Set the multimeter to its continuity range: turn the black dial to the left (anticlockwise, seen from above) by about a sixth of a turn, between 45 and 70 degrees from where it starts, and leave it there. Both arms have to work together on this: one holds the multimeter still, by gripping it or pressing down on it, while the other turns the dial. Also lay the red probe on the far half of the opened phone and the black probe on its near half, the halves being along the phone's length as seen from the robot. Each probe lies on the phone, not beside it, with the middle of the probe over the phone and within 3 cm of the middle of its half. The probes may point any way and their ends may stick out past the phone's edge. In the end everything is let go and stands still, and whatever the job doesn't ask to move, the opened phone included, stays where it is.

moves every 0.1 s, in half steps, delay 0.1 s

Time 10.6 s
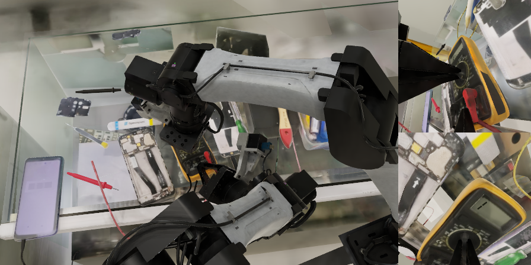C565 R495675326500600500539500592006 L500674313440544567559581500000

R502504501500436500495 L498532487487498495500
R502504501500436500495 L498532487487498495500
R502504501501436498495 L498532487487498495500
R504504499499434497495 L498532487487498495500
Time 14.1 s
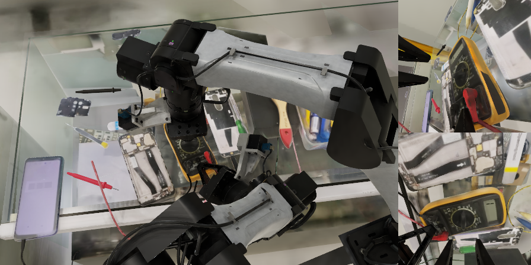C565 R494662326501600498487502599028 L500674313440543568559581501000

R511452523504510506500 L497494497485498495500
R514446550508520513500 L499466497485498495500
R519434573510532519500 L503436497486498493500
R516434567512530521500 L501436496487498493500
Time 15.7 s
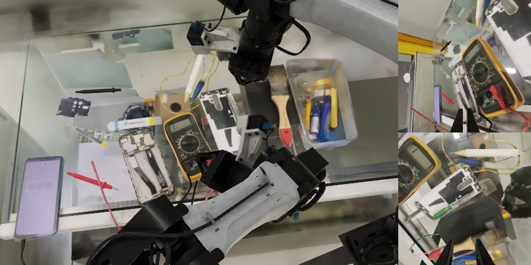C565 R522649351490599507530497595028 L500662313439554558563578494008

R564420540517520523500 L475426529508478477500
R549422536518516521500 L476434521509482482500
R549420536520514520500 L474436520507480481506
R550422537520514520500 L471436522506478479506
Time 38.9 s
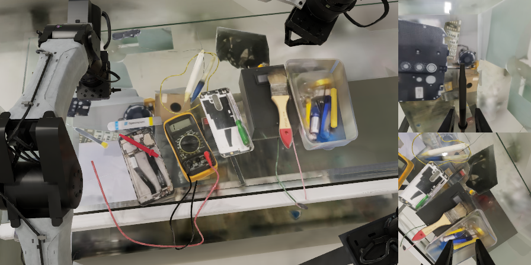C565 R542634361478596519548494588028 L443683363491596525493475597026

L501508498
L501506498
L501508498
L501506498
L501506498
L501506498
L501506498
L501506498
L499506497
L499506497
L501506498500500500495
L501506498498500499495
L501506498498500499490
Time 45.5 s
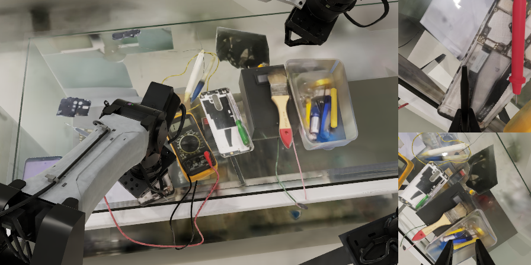C565 R542634361478596519548494588028 L474677306492600501566504575009

L509470510508502494500
L506482506505502498500
L502492505
L501496503
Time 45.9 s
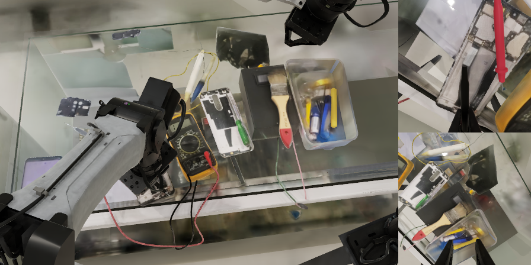C565 R542634361478596519548494588028 L476674307495600505567500574009

hold
hold
hold
hold
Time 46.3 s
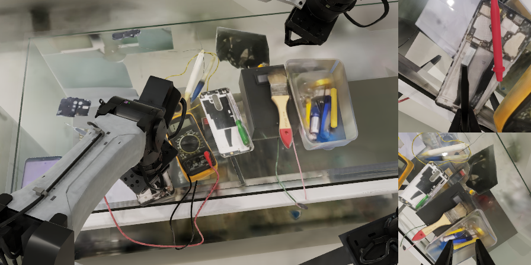C565 R542634361478596519548494588028 L476673307495600505567500574009

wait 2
L499510502
L499520502
L499526502
L498534499
L498538495
L496540492
L496536492
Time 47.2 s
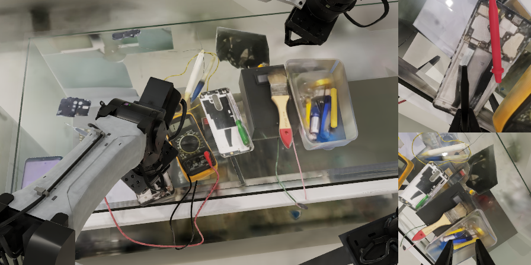C565 R542634361478596519548494588028 L476674308495600506567499574009

L496534492
L496532492495500502522
L494530492493498502522
L495530490493498502514
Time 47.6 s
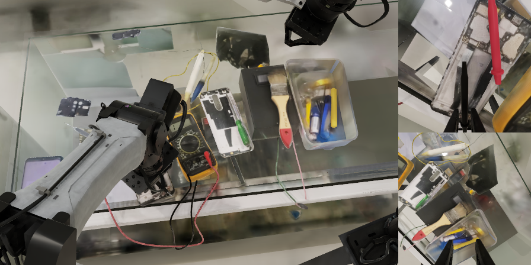C565 R542634361478596519548494588028 L476675308495600507567498574030

L495530490493500502500
L495524490
L498514495
L498504499
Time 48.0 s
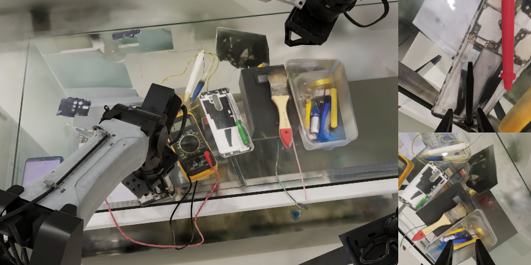C565 R542634361478596519548494588028 L476679307494600504567501574030

hold
L498482499
L499464497
L500440500
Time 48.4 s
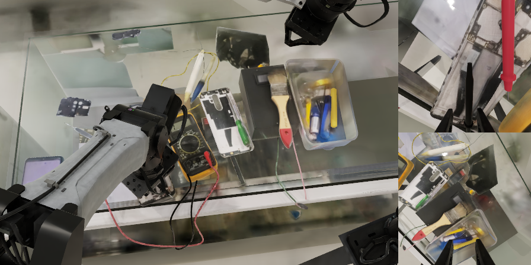C565 R542634361478596519548494588028 L476679307494600504567501574030

L502414505
L502402505
L500398500
L496408492
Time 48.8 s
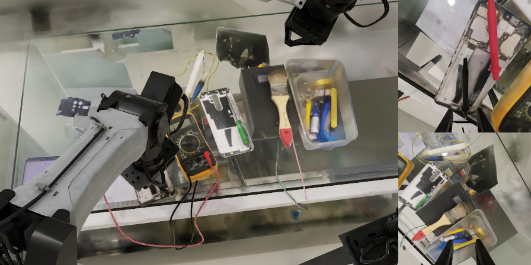C565 R542634361478596519548494588028 L476669309494600505567500574030

L495420490
L495430479500500500521
L491436471500500500521
L486422455503500499520
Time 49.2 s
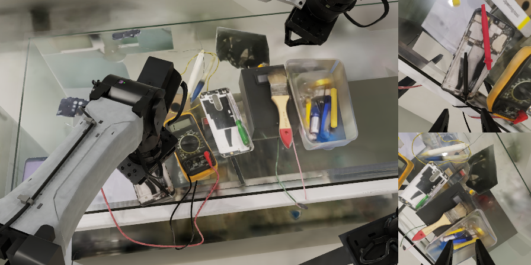C565 R542634361478596519548494588028 L476662307494600503568502574051

L483406447505498498509
L483410447505498498505
L486424450
L491452467
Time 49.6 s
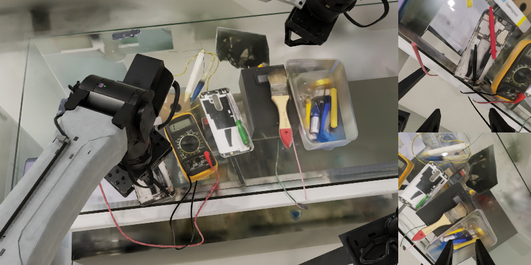C565 R542634361478596519548494588028 L474651301495600505568499574060

L495470479
L499476491
L499476496
L501476496
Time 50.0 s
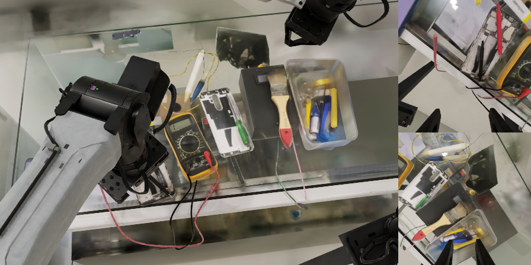C565 R542634361478596519548494588028 L473650298494600503567502574060

L501476496
L501476498
L502480501
L502490501
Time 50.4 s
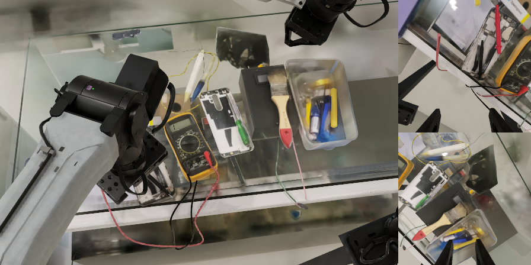C565 R542634361478596519548494588028 L473647298495600505567500574060

hold
hold
hold
hold
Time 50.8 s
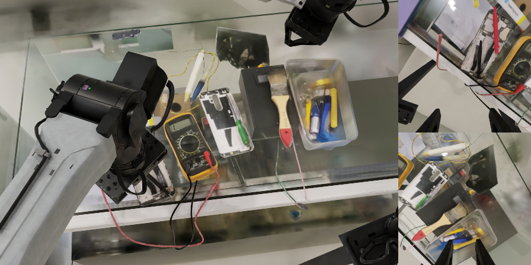C565 R542634361478596519548494588028 L473647298495600506567499574060

hold
hold
hold
hold
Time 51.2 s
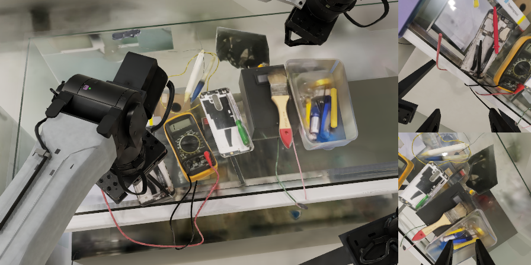C565 R542634361478596519548494588028 L473647298495600506567499574060

hold
hold
hold
hold
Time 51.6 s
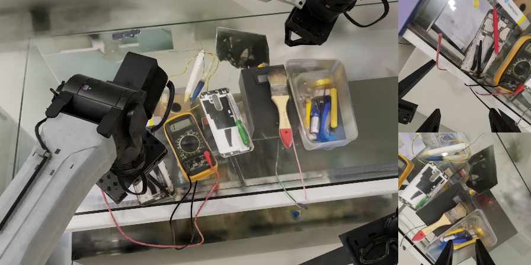C565 R542634361478596519548494588028 L473647298495600506567499574060

hold
hold
hold
hold
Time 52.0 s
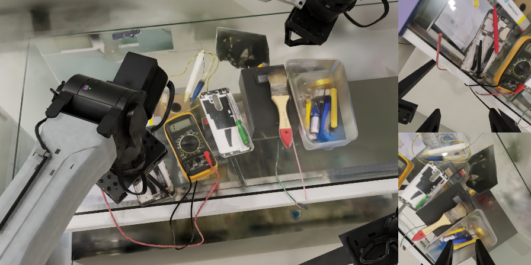C565 R542634361478596519548494588028 L473647298495600506567499574060

done
